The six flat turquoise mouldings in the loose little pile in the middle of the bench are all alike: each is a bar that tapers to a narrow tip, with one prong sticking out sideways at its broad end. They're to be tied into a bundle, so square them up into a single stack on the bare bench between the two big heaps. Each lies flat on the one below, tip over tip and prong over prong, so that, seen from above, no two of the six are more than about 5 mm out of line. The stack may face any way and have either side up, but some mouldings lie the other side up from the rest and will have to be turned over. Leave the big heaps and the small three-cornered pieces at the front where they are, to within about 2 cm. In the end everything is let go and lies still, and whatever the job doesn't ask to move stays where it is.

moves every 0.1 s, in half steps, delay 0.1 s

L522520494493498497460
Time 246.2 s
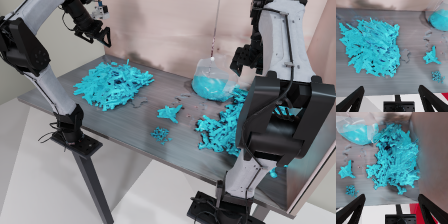C538 R565575385527586544585500448095 L430575459520589541587503451094

L543540488487496493460
L558554485481492492466
L562556485479488492487
L561554491481482490493
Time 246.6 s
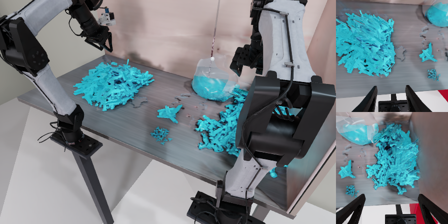C538 R565575385527586544585500448095 L438582456523592533587497450043

L560558493481482492500
L560560493479480494500
L564558494480478496500
L562558494480478496500
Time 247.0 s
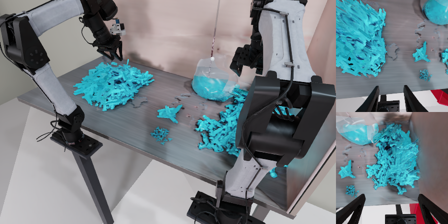C538 R565575385527586544585500448095 L447591453523594525588490454043

L563560492482476499500
L561560491482476499500
L561558491482476501500
L559560491481474503500
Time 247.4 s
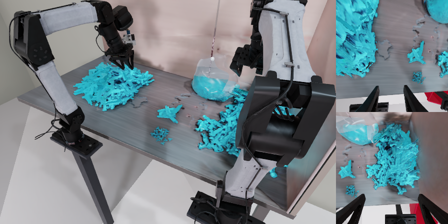C538 R565575385527586544585500448095 L457600451522596517591486462043

L561562489483472505500
L558564487483472505500
L558564487484472507500
L557564489484470507500
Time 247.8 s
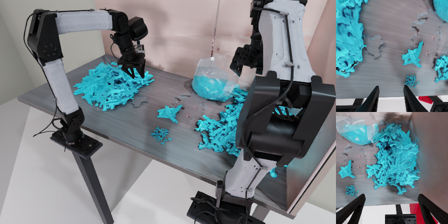C538 R565575385527586544585500448095 L468610448519598510595484472043

L557562489486470510500
L559562489488470510500
L561556491490468510500
L560550493492468509500
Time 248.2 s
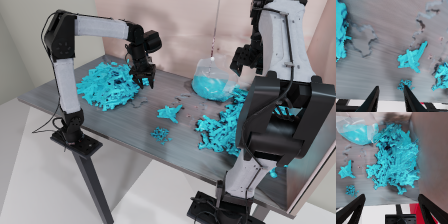C538 R565575385527586544585500448095 L477621445513599503598488484043

L562550494492466509500
L558552493494466511500
L554550492493468513500
L538536495496474511500
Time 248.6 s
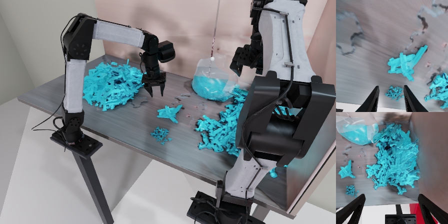C538 R565575385527586544585500448095 L489631443508600500600492498043

L527530497496476509500
L521524498498478510500
L521524496498480510500
L518526493498484512500
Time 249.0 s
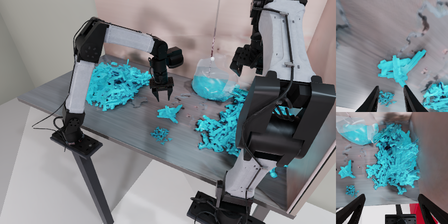C538 R565575385527586544585500448095 L494635442506600499600494507043

L511524494498486512500
L507518497498488512500
L503516496498490512500
L499516496498490512500
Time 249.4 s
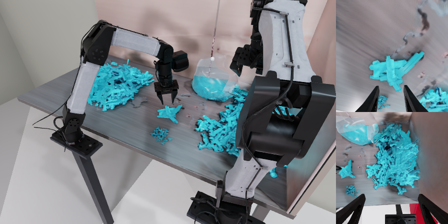C538 R565575385527586544585500448095 L499638442505600499599495513043

L497518493498490512500
L495518493498492512500
L493514495498494512500
L491508496498496512500
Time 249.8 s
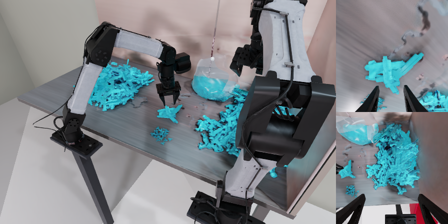C538 R565575385527586544585500448095 L500640441504600498599496515043

L488506498498496510500
L484506497498496510500
L483506495498498512500
L483506495498498512500
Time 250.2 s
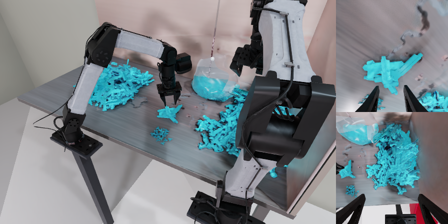C538 R565575385527586544585500448095 L501640441504600498599496516043

L487506495498498510500
L491506496499500506500
L494502499
hold
